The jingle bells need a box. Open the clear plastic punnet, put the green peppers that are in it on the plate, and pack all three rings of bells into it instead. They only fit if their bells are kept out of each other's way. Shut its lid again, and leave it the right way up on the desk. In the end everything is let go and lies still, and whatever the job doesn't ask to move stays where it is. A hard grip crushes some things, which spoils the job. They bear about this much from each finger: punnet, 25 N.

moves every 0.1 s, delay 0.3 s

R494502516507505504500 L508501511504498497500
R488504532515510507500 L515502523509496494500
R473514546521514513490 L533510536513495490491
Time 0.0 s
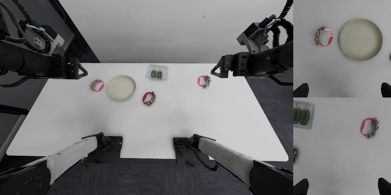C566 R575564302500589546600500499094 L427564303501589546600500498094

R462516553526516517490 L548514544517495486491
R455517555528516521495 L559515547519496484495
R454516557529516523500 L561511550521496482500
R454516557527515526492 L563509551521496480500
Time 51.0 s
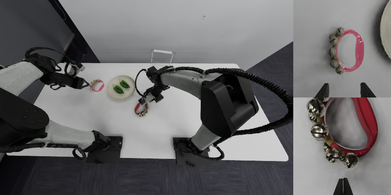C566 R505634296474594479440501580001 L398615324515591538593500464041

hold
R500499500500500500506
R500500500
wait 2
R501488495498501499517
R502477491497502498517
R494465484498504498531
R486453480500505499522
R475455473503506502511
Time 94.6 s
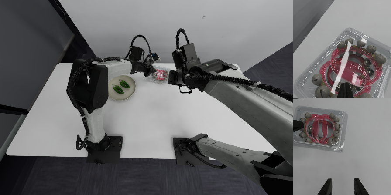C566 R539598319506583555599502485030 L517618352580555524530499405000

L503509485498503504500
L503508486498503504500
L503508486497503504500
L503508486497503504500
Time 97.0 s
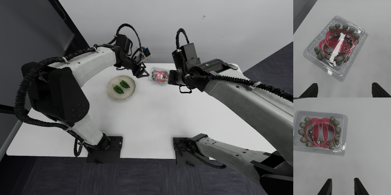C566 R539598319506583555599502485030 L500604339573566515528491404070

L501459517512501491500
L501459517513501491500
L501463516512500492500
L502472511510501494500
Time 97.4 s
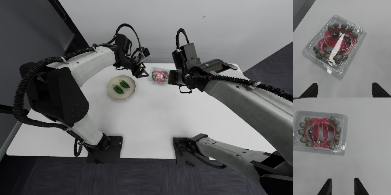C566 R539598319506583555599502485030 L500603338573566514527491404070

L503485508507501496500
L503496506503500498500
L501502504
L500504502
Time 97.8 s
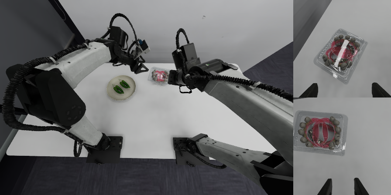C566 R539598319506583555599502485030 L500593341578560520526498404070

L499505501
L499505501
L499505500
L499505500
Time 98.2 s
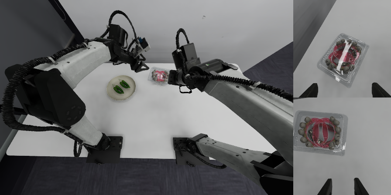C566 R539598319506583555599502485030 L500592342579558521526500403070

L499505500
L499505500
L499505500
L499505500
L499505500
L499505500
L499505500
L499505500
L499505500
R500500500500500500540 L500505500499500501524
R500500500500500500540 L500505500499500501524
R500500500500500500540 L500504500499500501512
R500500500500500500525 L500504500
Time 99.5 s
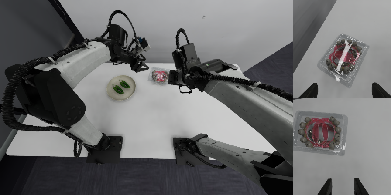C566 R539598319506583555599502485050 L500592342579558521526500403082

R500500500500500500514 L500504500
L500502499
hold
hold
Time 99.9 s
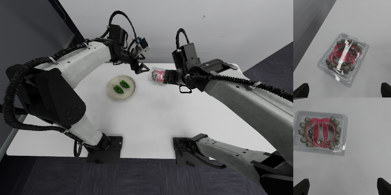C566 R539598319506583555599502485094 L500593343579558521526500404094

hold
hold
hold
hold
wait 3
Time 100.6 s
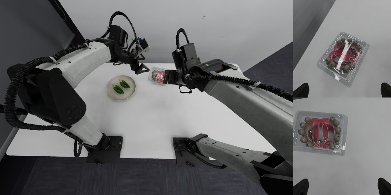C566 R539598319506583555599502485094 L500593342578559521526499404094

hold
hold
hold
hold
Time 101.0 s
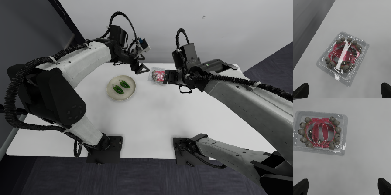C566 R539598319506583555599502485094 L500593342578559521526499404094

hold
hold
hold
hold
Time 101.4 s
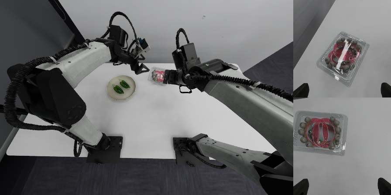C566 R539598319506583555599502485094 L500593342578559521526499404094

done
